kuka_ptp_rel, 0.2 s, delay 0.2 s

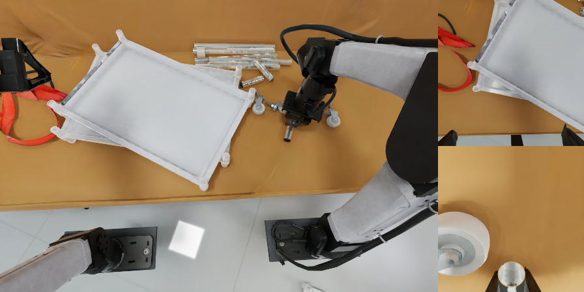R joints 1 110 72 -56 -1 24, 322 -244 16, -7 2 -100, -40 -92 1, 19. L joints 13 76 98 -84 7 12, 272 295 302, 48 0 -88, 0 -100 0, 92. Camera 50 0 556, 36 -4 -93, -5 -100 2

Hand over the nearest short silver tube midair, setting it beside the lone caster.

R: PTP_REL {A1 0.07, A2 -3.09, A3 2.24, A4 -3.51, A5 -0.08, A6 0.07}
R: GRIP(0.0)
L: PTP_REL {A1 -3.40, A2 -0.13, A3 -0.32, A4 -0.38, A5 0.92, A6 -1.72}
L: GRIP(51.7)
